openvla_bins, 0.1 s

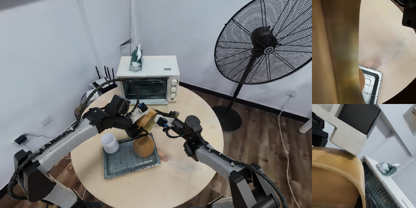R 7 37 726, -77 -53 37, 50 -85 -18, 3. L -66 115 737, 62 30 72, 52 52 -67, 81. Camera 873, -1 -70 -72

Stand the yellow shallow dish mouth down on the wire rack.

128 128 128 128 128 127 0 129 129 129 128 127 128 224
